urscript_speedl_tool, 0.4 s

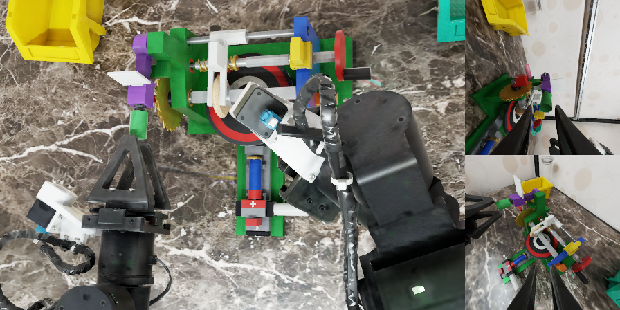R -113 516 67, -66 58 48, 59 0 81, 22. L -286 522 47, 2 12 99, 14 -98 12, 35. Camera 692, -31 95 8, 95 32 0

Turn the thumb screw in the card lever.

speedl(in_tool([0.000, 0.000, 0.000, 0.00, 0.00, 0.00]), a=5) # right
rq_move(195) # right
speedl(in_tool([0.001, -0.003, 0.022, 0.00, 0.01, 0.01]), a=5) # left
rq_move(162) # left
